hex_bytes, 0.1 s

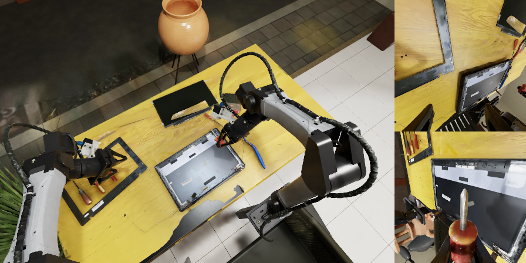R 85 666 252, -60 73 -32, 56 68 47, 26. L -267 668 176, 50 81 29, 62 -58 54, 63. Camera 792, 0 91 41, 100 0 0

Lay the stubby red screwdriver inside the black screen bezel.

84774290994A82385BD817CC87385D6FD8028292D7
